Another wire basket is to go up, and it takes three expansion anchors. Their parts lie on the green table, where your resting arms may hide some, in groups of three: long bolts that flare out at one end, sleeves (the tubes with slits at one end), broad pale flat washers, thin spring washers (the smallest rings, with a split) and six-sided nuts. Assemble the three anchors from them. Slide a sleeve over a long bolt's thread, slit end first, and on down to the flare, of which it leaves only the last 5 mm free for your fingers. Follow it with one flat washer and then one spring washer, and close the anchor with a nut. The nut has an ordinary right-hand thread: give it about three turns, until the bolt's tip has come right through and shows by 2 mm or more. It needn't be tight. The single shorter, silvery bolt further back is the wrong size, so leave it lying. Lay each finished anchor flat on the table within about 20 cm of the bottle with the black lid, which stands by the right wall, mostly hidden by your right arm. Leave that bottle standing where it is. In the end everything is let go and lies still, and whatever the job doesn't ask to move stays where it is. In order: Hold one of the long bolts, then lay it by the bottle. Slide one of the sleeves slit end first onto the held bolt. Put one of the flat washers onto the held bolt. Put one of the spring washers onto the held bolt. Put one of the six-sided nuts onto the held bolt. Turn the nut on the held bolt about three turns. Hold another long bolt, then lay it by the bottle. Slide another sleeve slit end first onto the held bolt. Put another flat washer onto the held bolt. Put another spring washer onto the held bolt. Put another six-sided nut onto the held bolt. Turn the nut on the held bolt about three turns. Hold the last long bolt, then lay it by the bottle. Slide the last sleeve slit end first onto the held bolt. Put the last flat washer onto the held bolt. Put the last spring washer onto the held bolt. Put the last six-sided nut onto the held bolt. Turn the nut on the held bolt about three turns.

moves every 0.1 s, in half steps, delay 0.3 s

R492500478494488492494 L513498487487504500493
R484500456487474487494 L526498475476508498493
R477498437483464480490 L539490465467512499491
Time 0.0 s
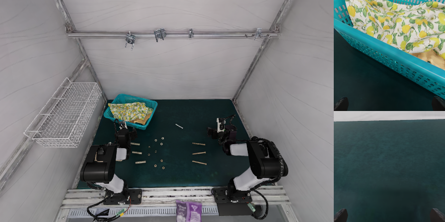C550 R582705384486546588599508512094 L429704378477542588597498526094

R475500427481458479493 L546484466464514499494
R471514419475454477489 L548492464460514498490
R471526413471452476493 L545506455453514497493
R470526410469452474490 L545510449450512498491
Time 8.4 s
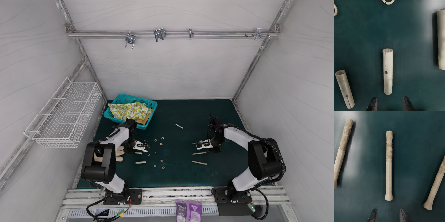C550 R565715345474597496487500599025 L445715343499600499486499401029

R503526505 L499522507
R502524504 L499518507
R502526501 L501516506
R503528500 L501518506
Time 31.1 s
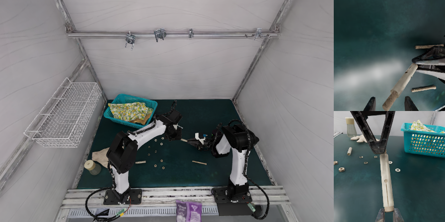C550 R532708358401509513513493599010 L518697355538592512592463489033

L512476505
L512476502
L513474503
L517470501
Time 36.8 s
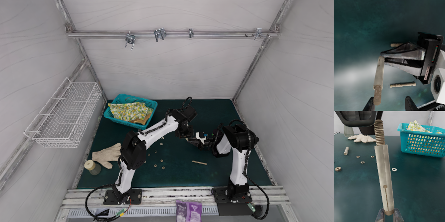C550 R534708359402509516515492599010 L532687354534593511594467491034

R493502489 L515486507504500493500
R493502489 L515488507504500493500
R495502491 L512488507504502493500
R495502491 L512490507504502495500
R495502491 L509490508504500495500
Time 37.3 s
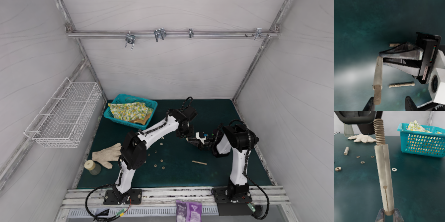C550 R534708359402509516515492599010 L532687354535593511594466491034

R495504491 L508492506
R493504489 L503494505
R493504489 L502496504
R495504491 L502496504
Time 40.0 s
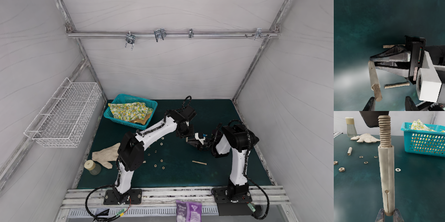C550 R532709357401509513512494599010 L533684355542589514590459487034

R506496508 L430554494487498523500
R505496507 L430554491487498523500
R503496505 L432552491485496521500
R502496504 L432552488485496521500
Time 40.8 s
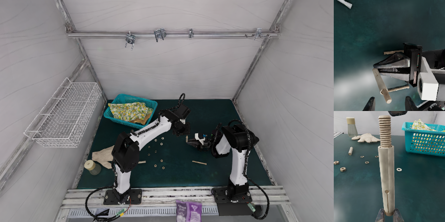C550 R532709357401509513512494599010 L530683358547587517588455485034

R502500504 L446548487484496523500
L446548487484496523500
L446548487484496523500
L446548487484496523500
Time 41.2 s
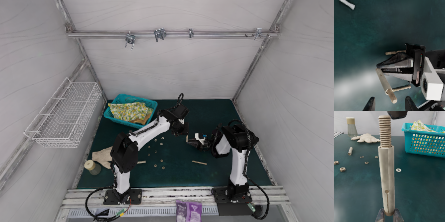C550 R532709358401509513513493599010 L529683358547587517588455484034

L450546485484496523500
L460542480486498520500
L473532480489498517500
L482526485491500511500
L491514492495500506500
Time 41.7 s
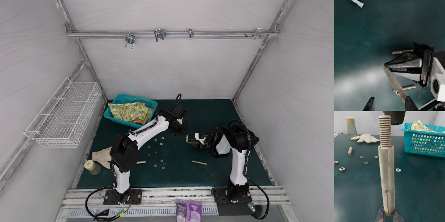C550 R532709358401509513513493599010 L524686358543589515590459487034

L497510497
L498508499
L500506500
L502506501
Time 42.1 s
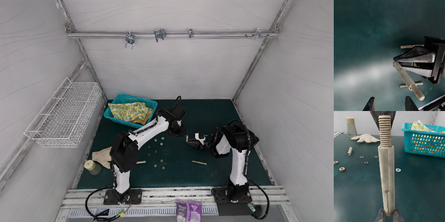C550 R532709358401509513513493599010 L522688356539591512592462488034

L502504501
L502504501
L502502501
hold
hold
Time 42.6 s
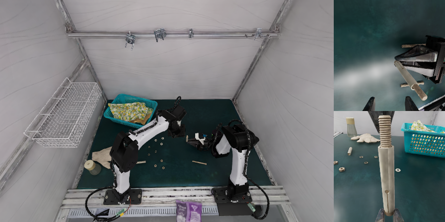C550 R532709358401509513513493599010 L522688356538592512592463488034

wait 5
L500486500
L496472499
L511466496
L527458496
L541460498
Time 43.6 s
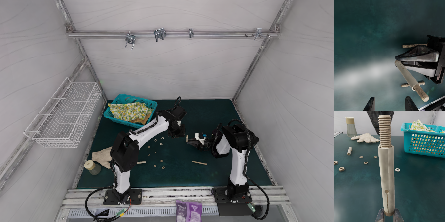C550 R532709358401509513513493599010 L522689356538592511592463489034

L543472492
L533484486
L521498487
L512504495
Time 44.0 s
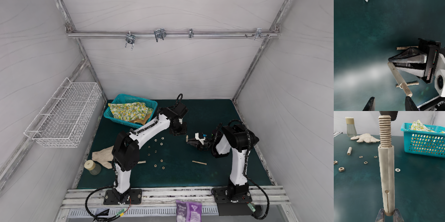C550 R532709358401509513513493599010 L526684357539591513592462488034

L513508497
L513506497
L513508497
L514510496
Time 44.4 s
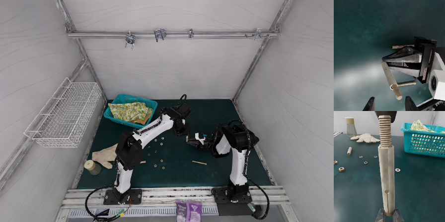C550 R532709358401509513513493599010 L528685356538592511592463488034

L514514496
L514518496
L514516496
L512510495
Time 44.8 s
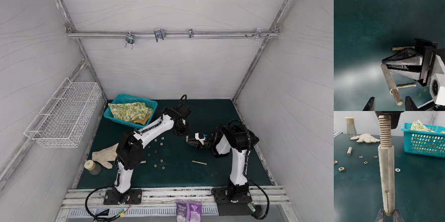C550 R532709358401509513513493599010 L529687357539592512592463488034

L511504493
L509500492
L508500494
L508500494
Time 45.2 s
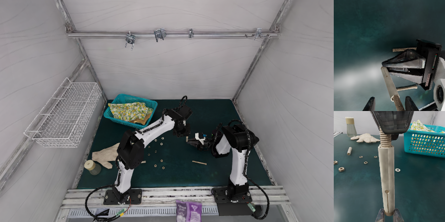C550 R532709358401509513513493599010 L529688357539592512592463488034

L505500494
L504500495
hold
hold
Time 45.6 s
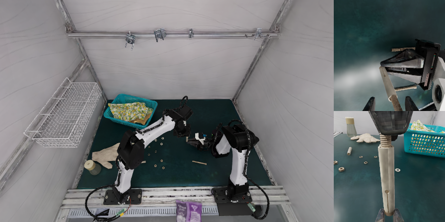C550 R532709358401509513513493599010 L530688356539591512592463488034

hold
L492502501
L482504500
L474504500
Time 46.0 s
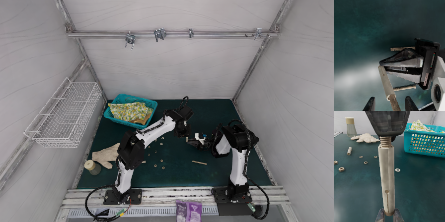C550 R532709358401509513513493599010 L530688356538592512592463489034

L472496503
L468484504
R500496500 L462480505
R500496500 L461480504
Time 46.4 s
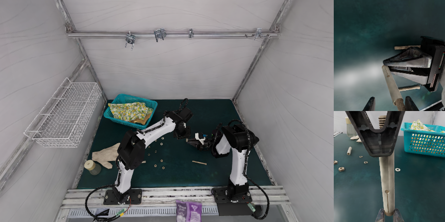C550 R532709358401509514513493599010 L530693355538592510592463489034

R500496500 L456482506
R500496500 L451482506
R500496500 L448484506501496506500
L444484508501496508500
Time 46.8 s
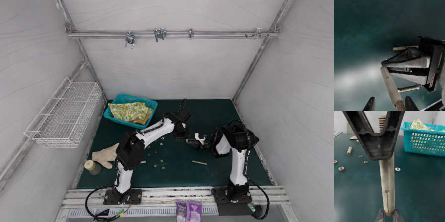C550 R532709358401509514513493599010 L530693355541591511591460487034

L438486509501494508500
L437488507501494508500
L437488507500494510500
L441488508501494511500
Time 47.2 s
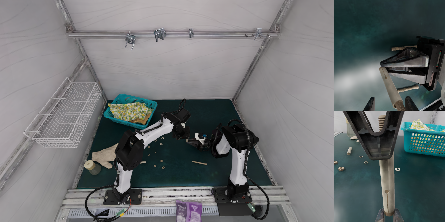C550 R532709358401509514513493599010 L530693355543590511590458486034

L441488508500492513500
L442488507500492513500
L442488507500492513500
L448488506500492513500
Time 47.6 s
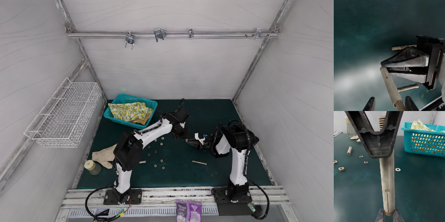C550 R532709358401509513513493599010 L529693355544589510589458485034

L454490506501494511500
L459488505502494510500
L468490504501496508500
L479492503502496507500
